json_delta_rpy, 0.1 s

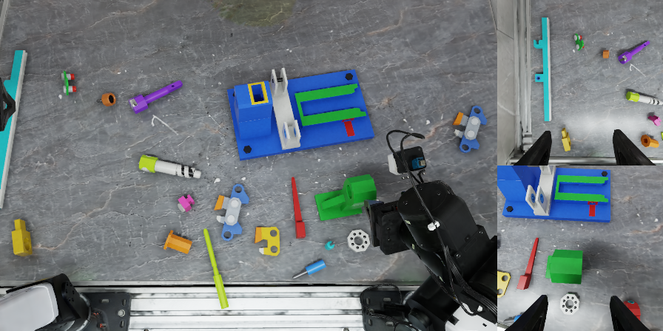R 165 -224 149, 61 16 -78, 23 -97 -2, 61. L 276 366 267, 41 0 -91, 1 -100 0, 60. Camera 3 6 815, 32 -1 -95, -1 -100 1

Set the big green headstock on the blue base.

{"right": {"position": {"x": -2.9, "y": 3.1, "z": -3.8}, "rotation": {"roll": 0.0, "pitch": -0.6, "yaw": 0.0}, "grip": 0.64}}
